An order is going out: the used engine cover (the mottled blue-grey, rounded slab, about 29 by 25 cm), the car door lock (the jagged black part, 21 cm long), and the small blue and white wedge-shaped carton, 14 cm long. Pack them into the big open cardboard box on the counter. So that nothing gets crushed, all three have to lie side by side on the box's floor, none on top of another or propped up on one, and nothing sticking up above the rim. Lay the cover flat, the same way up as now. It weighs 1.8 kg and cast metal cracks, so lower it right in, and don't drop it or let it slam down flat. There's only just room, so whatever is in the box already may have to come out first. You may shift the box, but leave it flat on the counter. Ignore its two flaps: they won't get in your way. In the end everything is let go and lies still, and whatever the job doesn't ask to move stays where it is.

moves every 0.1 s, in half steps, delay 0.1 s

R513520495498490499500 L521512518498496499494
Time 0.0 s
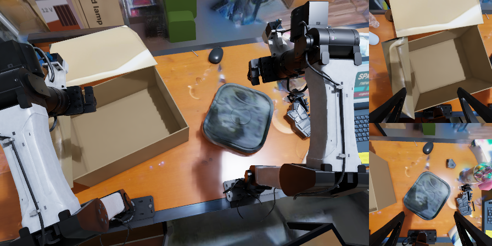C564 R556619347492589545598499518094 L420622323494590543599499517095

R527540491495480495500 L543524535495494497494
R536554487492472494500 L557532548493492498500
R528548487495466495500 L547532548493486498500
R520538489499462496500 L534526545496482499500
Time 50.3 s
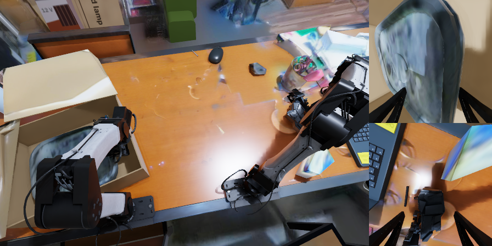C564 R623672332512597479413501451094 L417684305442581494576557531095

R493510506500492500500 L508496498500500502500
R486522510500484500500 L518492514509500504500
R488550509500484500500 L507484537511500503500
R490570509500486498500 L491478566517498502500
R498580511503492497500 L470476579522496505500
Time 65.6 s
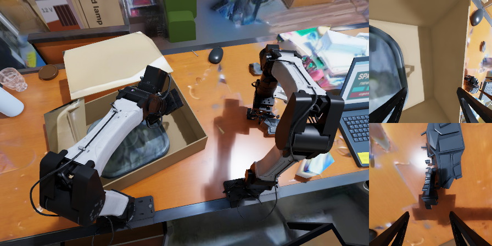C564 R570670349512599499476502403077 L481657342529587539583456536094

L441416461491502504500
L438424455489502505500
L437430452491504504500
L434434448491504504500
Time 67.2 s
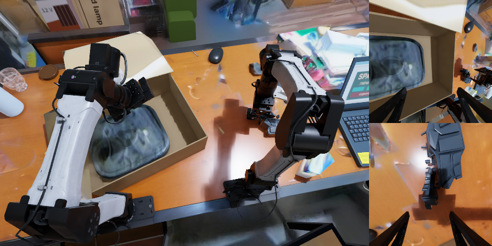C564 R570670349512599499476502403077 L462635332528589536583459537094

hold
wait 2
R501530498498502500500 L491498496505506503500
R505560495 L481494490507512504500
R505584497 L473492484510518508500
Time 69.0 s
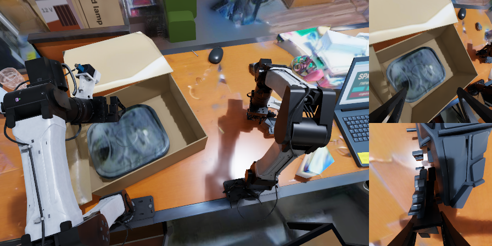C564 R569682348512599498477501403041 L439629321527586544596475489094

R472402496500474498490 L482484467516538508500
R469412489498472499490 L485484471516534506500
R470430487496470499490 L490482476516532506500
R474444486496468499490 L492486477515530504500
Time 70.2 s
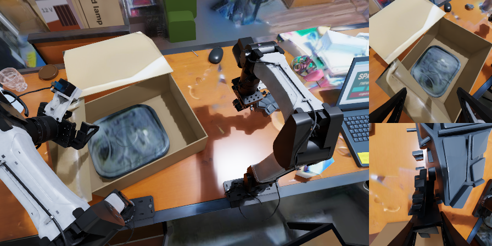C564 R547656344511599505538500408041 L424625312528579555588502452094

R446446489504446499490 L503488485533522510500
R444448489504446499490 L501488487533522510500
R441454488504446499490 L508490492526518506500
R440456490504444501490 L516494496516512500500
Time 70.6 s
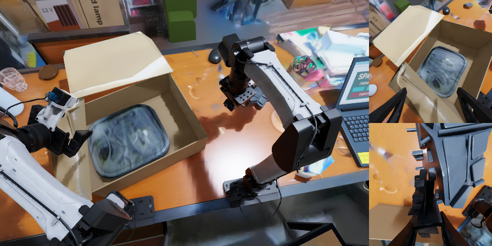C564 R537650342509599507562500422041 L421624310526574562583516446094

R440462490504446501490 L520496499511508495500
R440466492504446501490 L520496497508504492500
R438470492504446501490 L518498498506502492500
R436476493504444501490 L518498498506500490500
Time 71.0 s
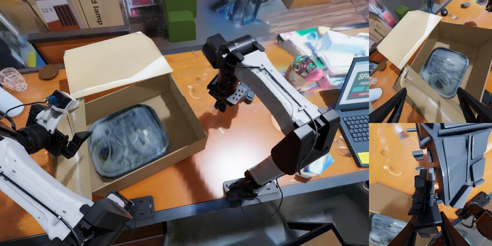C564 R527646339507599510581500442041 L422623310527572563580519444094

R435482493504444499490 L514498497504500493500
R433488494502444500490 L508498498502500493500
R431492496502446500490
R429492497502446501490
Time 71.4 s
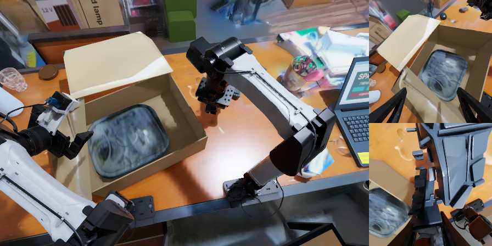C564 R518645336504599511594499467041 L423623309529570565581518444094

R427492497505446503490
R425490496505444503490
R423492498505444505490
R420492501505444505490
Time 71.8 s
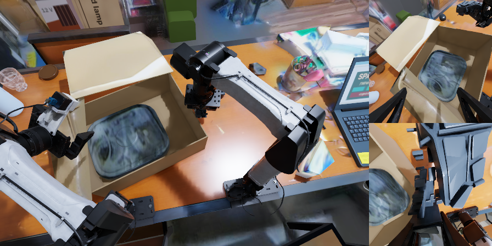C564 R508645332502599511600498494041 L424623309530570565581518444094

R419492499505444505490
R418492500505444505490
R439490504506460507490
R444492505504464507490
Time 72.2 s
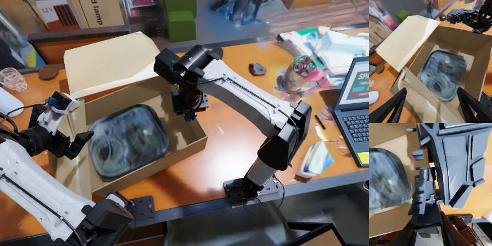C564 R498645329500600510598498521041 L423623310530570565581517444094

R446490507504466507490
R441490504506466507490
R451492504504472507490
R458494504504478507490
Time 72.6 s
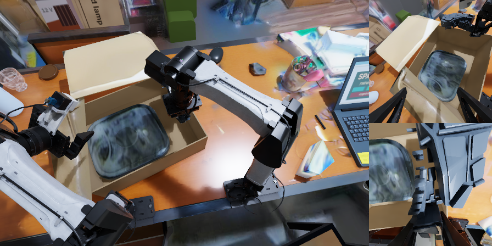C564 R493645328498600509594498535041 L423623310530570565581517444094

R461492508504480507490
R459492508506480507490
R458492506506480507490
R458492506504482507490
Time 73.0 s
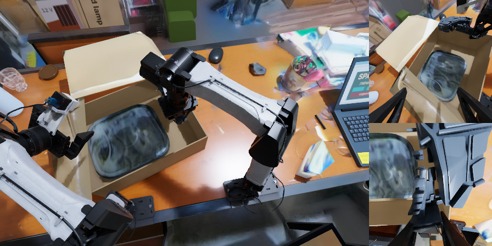C564 R490645328497600509591498542041 L423623310530570565581517444094

R459492508504482507490
R463492507504484507490
R469494508503488505490
R473492509503492505490
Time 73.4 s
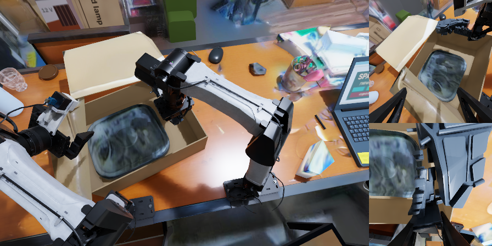C564 R487645327497600509588499548041 L423623310530570565581517444094

R476492510504494507490
R480494509504496507490
R480494509504496507490
R482494509504498507490
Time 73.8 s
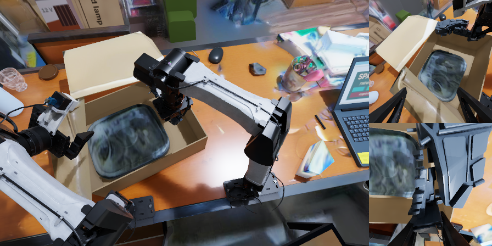C564 R487645327497600509587499549041 L423623310530570565581517444094

R482494509503498505490
R483494508503498505490
R485496508
R493500504
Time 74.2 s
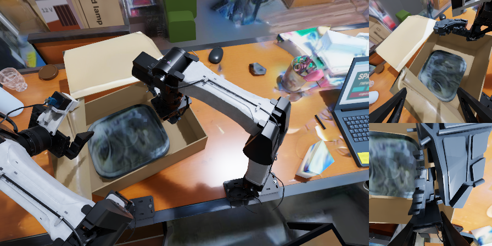C564 R485644328494599510586500550041 L423623310530570565581517444094

hold
hold
hold
hold
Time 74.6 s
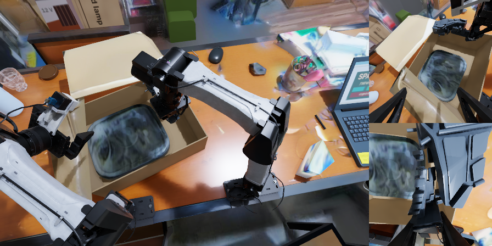C564 R484644329494599511586500550041 L423623309530570565581517444094

R501530504501502498490
R500560508503502495490
R502588510504502491490
R504570509504504493490
R502566516509504494490
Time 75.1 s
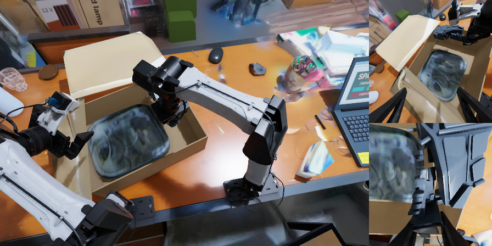C564 R485655328497600509586498551041 L423623309530570565581517444094

R501572520511504495490
R506564515509504494490
R504572516507504494490
R500576518507506496490
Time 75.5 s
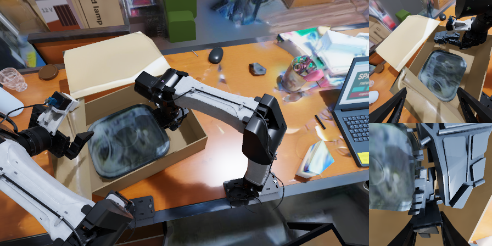C564 R484664330499599511586495551041 L423623309530570565581517444094

R501590520507506494490
R504578517507506494490
R502564518507506496490
R503550520508504498490
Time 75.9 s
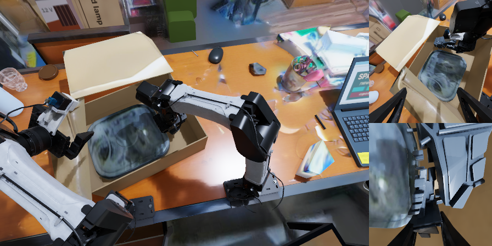C564 R483676331501599512586493551041 L423623309530570565581517444094

R501552520506504499490
R505558519503504497490
R512552514503506495490
R509544512
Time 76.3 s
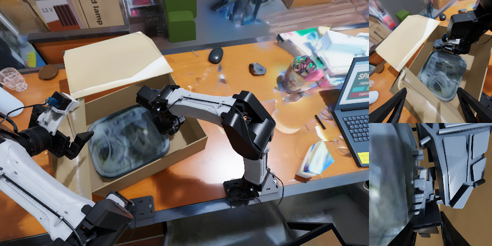C564 R482683332501599513586492550041 L423623309530570565581517444094

R507526511
R504516509
R504510509502504501514
R504506509502504501505
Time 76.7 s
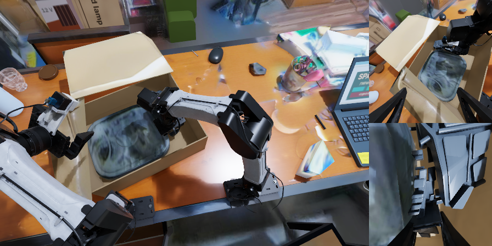C564 R483684333502599513586492550041 L423623309530570565581517444094

R503458505502504501513
R499410496500506502505
R505366486498512500511
R511342477498520500507
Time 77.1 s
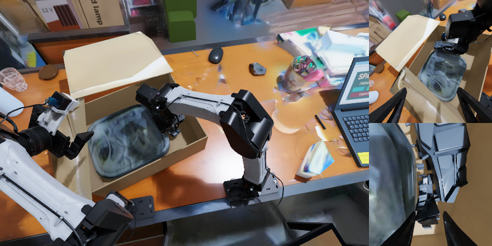C564 R480675336499598517587493548056 L423623309530570565581517444094

R553354464495530497510
R589376460494538491507
R619422463491538488508
R627452473493536487500
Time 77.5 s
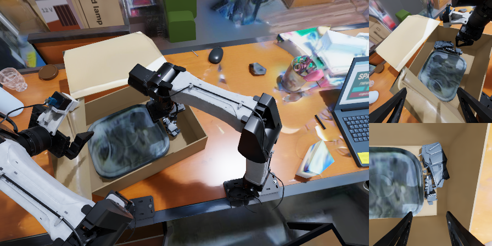C564 R483653333497598519592496538067 L423623309530570565581517444094

R628474485493534489500
R629492487493532489500
R623500491496528491500
R611502490496524493500
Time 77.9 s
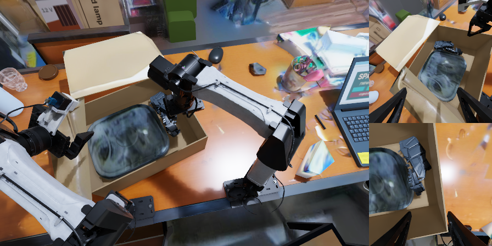C564 R500650333500598517597495524069 L423623309530570565581517444094

R609502490499522494505
R607502490499522494505
R611504491499522494500
R584504492499514494500
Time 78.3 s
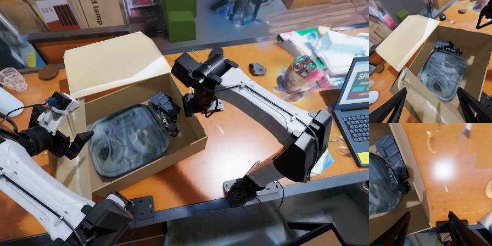C564 R515649333502598518599496512073 L423623309530570565581517444094

R584506488497514495500
R589508486497514495500
R595510485497516495500
R599508484497516497505
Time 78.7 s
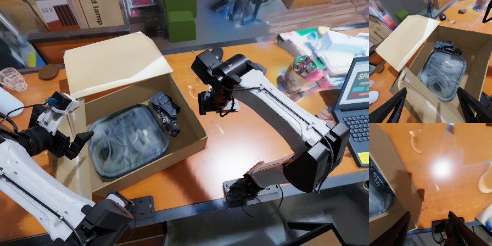C564 R527649334504598518600495502073 L423623309530570565581517444094

R596508481498516499505
R580510481495512497500
R577512479496512499500
R581514476496514499500
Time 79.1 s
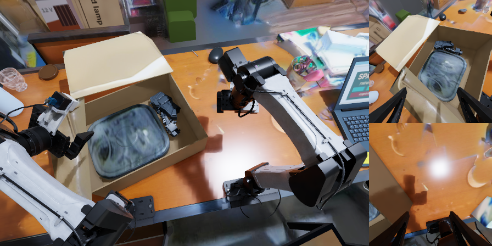C564 R540648333506598519600495493077 L423623309530570565581517444094

R592518471494516499500
R568514473496512499500
R564514474496510501500
R567518471494512501500
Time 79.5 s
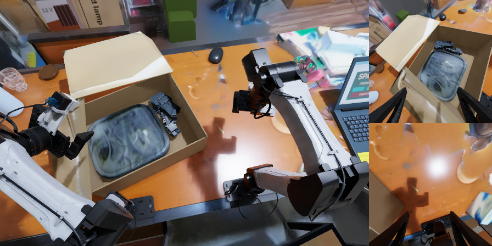C564 R552649332508598519599495484077 L423623309530570565581517444094

R587520469495520503500
R561516471497512503500
R556518470497510503500
R558520469497510503500
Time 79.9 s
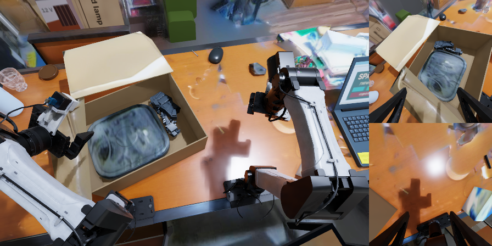C564 R564650329510598518596495473077 L423623309530570565581517444094

R578522465497518503500
R555518470497512503500
R550518469499510504500
R554520468499512504500
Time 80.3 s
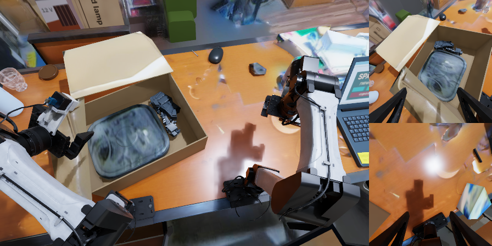C564 R576652326511598517593496463077 L423623309530570565581517444094

R573524460499520504500
R550520467499512504500
R545522464499510504500
R546524460499510506500
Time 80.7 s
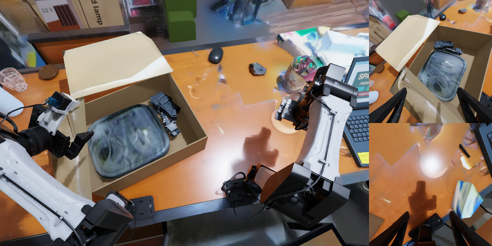C564 R587653322514598517588496453077 L423623309530570565581517444094

R562528450499518506500
R542524463498512507500
R536526462498508507507
R537528456500508508507
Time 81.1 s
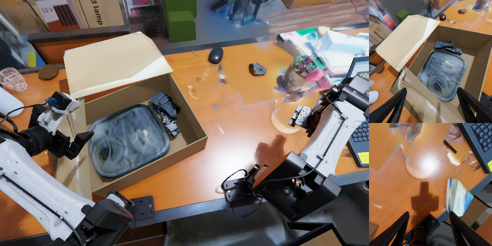C564 R598655316515598515583496444080 L423623309530570565581517444094

R549530441500516508500
R534528453500510508500
R528528456500506508500
R526528453502506508500
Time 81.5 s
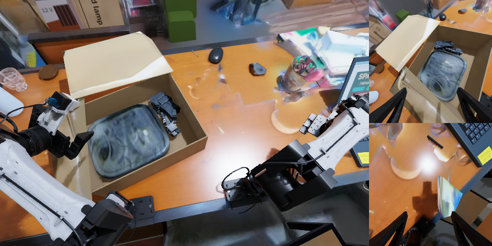C564 R607656308516598514577496436084 L423623309530570565581517444094

R530530445502510508500
R523530451502510508500
R516526463502506508506
R509524471502504510506
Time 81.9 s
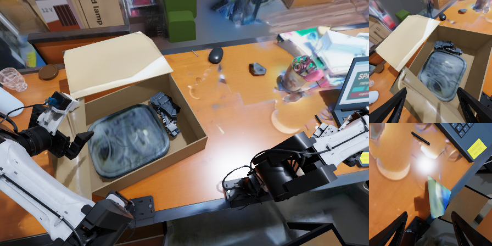C564 R614659299517598513572496430086 L423623309530570565581517444094

R505522476502504510500
R501518479504504507500
R498514484503502505500
R498512484503502505500
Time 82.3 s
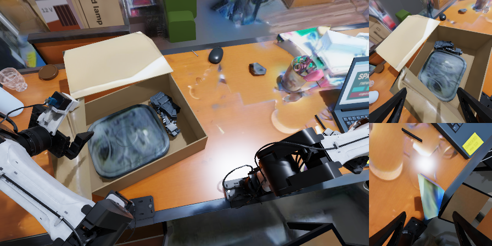C564 R617660296517598512570497429089 L423623309530570565581517444094

R497514486504504507500
R497516486504504507500
R497514488504504507500
R494512493504502507500
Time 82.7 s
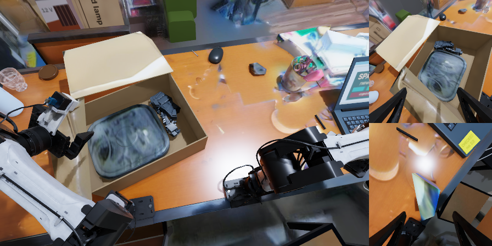C564 R618661293516598512569497428089 L423623309530570565581517444094

R491510496504502507500
R487508499503502505500
R487506499503502505500
R487506499503502505500
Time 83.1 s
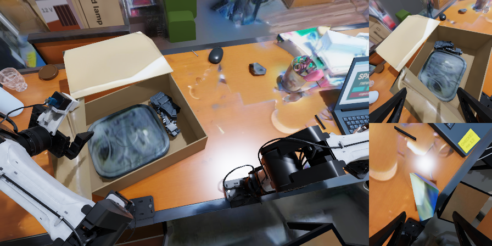C564 R619661293516598512569498428089 L423623309530570565581517444094

R487506499503502505500
R487506499503502505500
R487506499
R487506499
R489504498
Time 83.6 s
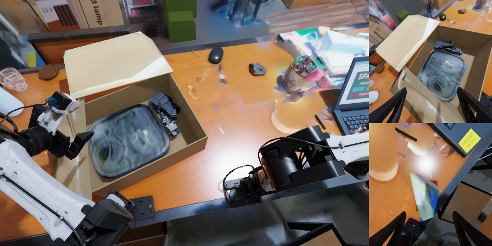C564 R618662293515598514568500427089 L423623309530570565581517444094

R491502498
R495500497
hold
hold
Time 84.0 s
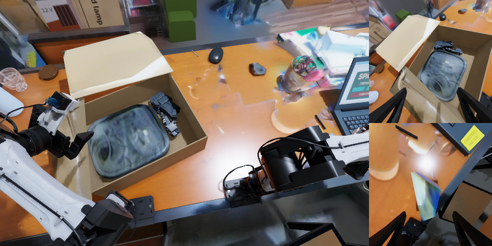C564 R617662293514598514568500427089 L423623309530570565581517444094

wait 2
R497530505
R496558509
R498552509
R513554511501500494500
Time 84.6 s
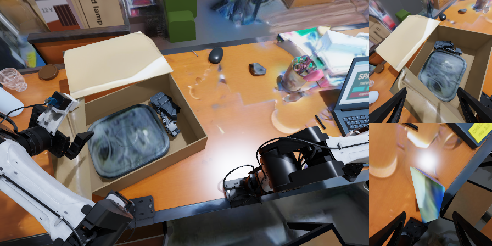C564 R613669292509599513568503427089 L423623309530570565581517444094

R523558511502500489500
R521560509502500491488
R521548509501500494488
R527522510502500491483
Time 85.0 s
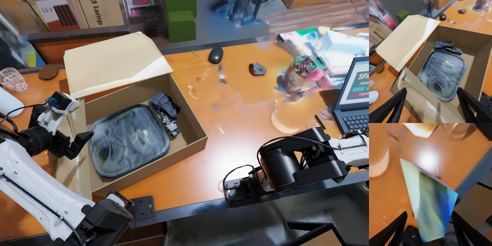C564 R613678293510599513568502427078 L423623309530570565581517444094

R525508508502500491489
R516502508501500494460
R512502507500500498460
R508502506500500498460
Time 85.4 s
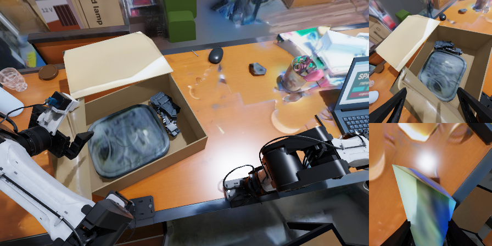C564 R615678293513598514568501427049 L423623309530570565581517444094

R508500506500500498460
R507472511500488498460
R508444515500476498460
R505412530500462498490
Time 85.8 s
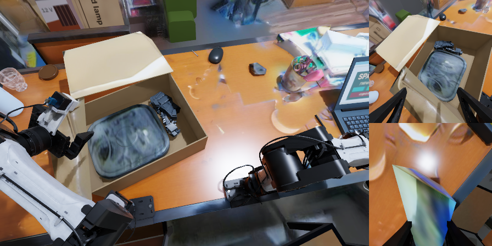C564 R615677294512598513570501429049 L423623309530570565581517444094

R502392541501450498490
R484400562500442502490
R468414572499440506490
R455438579498444509490
